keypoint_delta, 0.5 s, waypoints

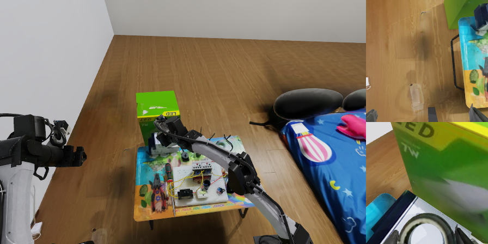R -121 774 620, -58 57 59, 72 1 70, 54. L -405 572 358, -2 88 48, 100 0 3, 92. Camera 887, -1 74 67, 100 2 0

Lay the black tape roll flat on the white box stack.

R499492497526501524466501468 L500500500
